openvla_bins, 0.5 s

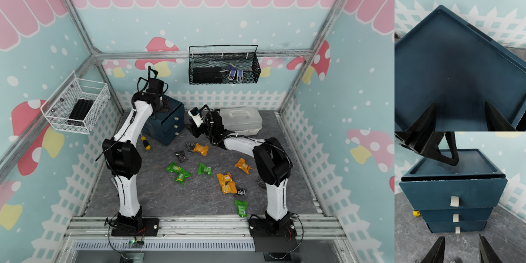R -46 -43 894, -77 -27 57, 59 -63 51, 41. L -198 -127 897, -6 -1 100, 99 -9 6, 59. Camera 859, 0 -63 -78

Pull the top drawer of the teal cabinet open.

126 128 128 127 127 128 109 128 131 134 128 128 128 160
